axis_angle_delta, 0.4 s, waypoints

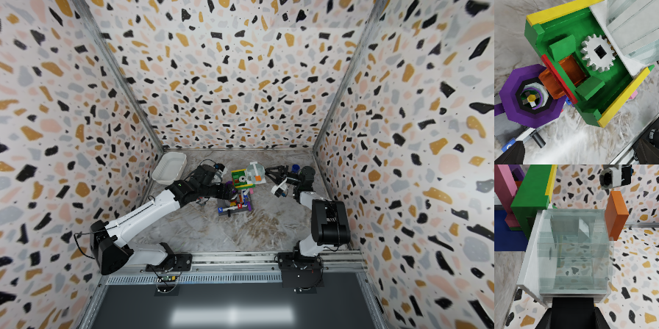R 346 -165 254, 33 94 3, 0 -3 100, 32. L 256 28 234, 40 -59 -70, -40 -80 45, 93. Camera -138 -48 898, 64 -2 -77, -1 -100 1

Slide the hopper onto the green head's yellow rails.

right position: 0.1 -0.5 0.2; rotation: 0.01 0.88 0.47 0.2; gripper: 4.6
left position: 0.0 0.0 0.0; rotation: -0.72 -0.63 0.29 0.1; gripper: 9.4
